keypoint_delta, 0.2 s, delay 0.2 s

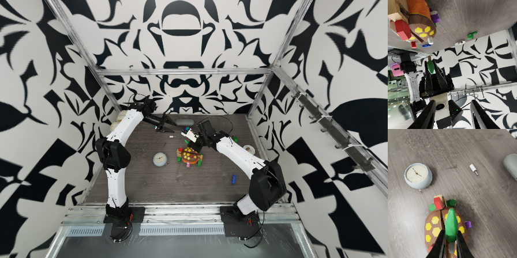R -19 628 389, -60 75 30, 45 1 89, 13. L -117 560 458, 88 46 -11, 24 -24 94, 42. Camera 801, 0 78 63, 100 -1 0

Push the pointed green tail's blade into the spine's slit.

R487483534478470515461464494 L500500500501499504499502496
